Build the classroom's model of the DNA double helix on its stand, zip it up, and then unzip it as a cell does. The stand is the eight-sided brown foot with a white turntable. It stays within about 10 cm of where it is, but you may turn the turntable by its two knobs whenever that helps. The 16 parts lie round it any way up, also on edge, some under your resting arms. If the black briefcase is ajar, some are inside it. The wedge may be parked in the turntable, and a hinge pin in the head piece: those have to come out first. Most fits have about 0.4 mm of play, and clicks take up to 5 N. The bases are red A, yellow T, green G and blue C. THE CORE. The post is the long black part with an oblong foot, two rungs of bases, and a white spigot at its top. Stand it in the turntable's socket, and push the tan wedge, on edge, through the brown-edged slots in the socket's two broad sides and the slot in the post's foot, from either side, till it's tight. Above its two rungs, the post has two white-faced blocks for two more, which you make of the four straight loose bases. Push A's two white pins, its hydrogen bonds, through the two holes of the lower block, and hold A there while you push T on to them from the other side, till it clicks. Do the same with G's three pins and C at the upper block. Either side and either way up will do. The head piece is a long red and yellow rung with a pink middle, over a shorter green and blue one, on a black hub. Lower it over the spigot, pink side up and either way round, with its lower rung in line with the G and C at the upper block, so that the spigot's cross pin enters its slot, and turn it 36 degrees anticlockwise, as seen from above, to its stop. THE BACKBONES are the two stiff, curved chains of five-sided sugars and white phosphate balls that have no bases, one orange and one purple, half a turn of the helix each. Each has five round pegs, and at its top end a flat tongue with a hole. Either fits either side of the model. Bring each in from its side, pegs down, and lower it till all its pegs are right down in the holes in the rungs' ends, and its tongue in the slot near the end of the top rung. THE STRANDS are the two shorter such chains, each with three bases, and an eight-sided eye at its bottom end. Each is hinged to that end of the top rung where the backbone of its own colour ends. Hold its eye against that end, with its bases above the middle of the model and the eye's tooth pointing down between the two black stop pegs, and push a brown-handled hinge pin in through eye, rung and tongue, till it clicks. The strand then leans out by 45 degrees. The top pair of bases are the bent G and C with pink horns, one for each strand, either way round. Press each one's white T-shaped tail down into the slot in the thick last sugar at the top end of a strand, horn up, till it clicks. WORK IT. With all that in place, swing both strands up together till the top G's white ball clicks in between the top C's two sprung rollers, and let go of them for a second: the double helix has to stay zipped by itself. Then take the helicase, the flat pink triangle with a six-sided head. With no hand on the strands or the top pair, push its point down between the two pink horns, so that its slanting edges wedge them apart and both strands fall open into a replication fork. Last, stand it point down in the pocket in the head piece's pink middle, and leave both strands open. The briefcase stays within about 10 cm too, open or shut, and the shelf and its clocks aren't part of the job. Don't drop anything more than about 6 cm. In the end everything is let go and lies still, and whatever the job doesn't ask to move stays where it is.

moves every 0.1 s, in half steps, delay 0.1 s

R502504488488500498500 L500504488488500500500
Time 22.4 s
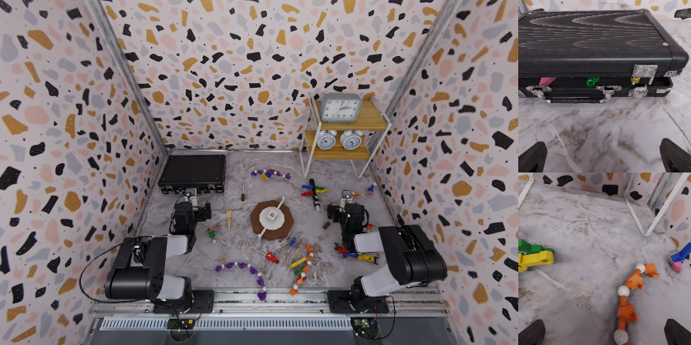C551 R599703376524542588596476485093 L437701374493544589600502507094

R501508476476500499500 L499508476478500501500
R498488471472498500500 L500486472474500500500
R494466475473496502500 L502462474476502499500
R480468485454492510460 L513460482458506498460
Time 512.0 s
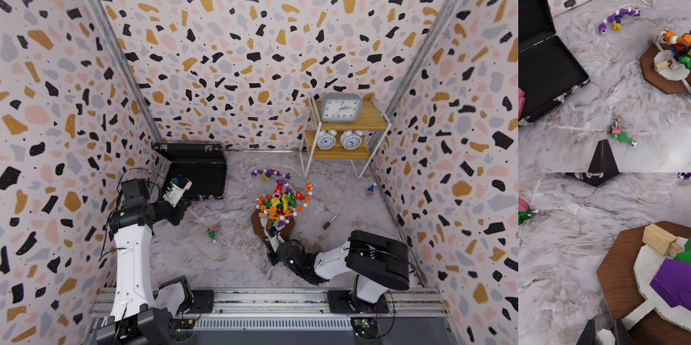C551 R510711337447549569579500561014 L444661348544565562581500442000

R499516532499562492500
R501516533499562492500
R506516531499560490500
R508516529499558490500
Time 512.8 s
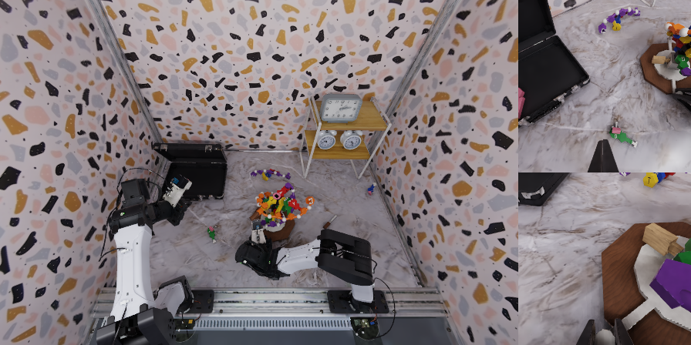C551 R500711345487551585599500515014 L444661348544565562581500442000

R515506533502554488500
R509504536501550490500
R500500538501548492500
R494500542503544496500
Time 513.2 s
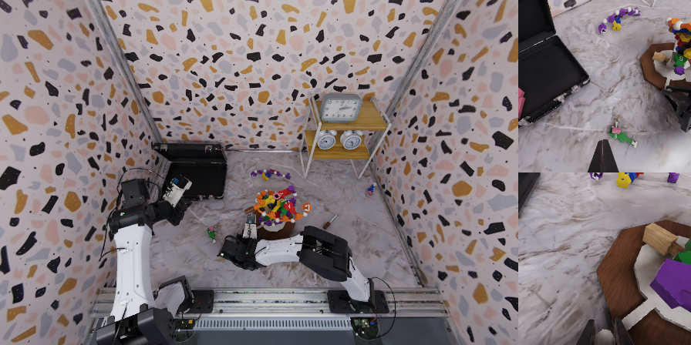C551 R496711350509551586599500489014 L444661348544565562581500442000

R487498545502544498500
R494498527502530498500
R502500512504518499500
R507500495504506499500
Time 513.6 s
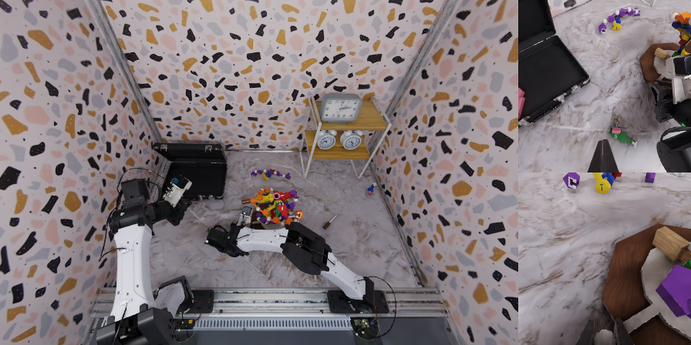C551 R494711358526551582595500469014 L444661348544565562581500442000

R503500494
R503500494
R503500494
R503498496
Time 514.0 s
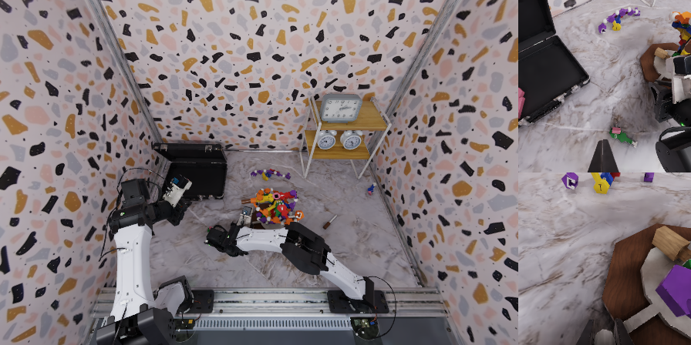C551 R494711358527551582595501468014 L444661348544565562581500442000

R503500496
hold
hold
hold
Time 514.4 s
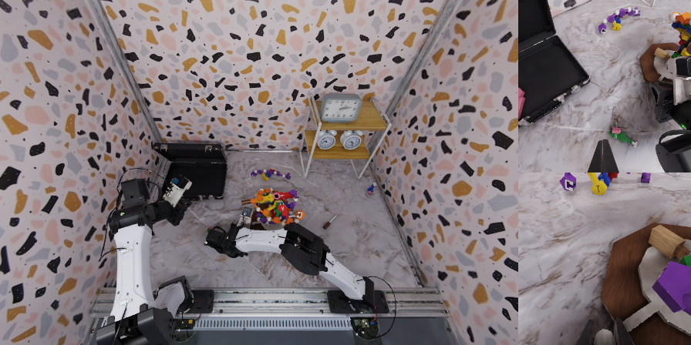C551 R494711358528550582594502467014 L444661348544565562581500442000

hold
hold
hold
R502500502498498498516
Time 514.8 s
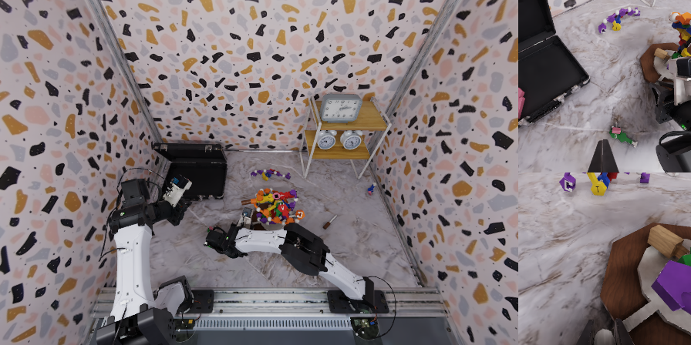C551 R494711357528549582594502467014 L444661348544565562581500442000

R502500502498498498516
R502500502499498496510
hold
hold
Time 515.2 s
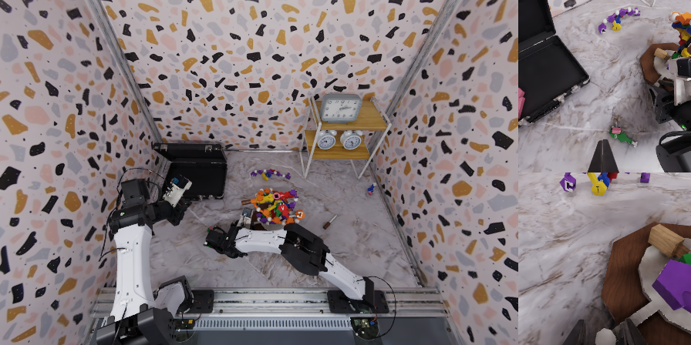C551 R494711357528549582594503467029 L444661348544565562581500442000

hold
R497494490498496498500
R491488477498494502500
R490482468498492502500
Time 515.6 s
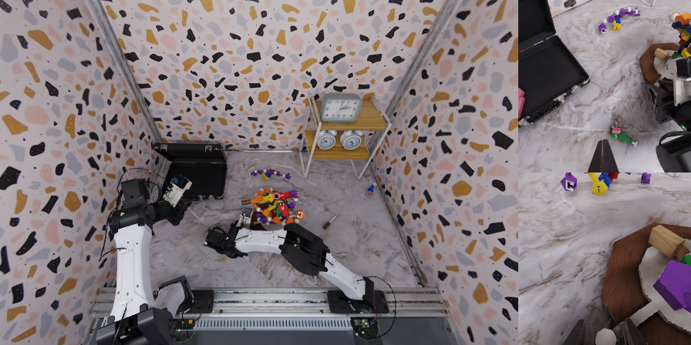C551 R494711357527549583595501468029 L444661348544565562581500442000

R491478464500490502500
R492474458493490503500
R490468454489488505500
R494462418469480504500
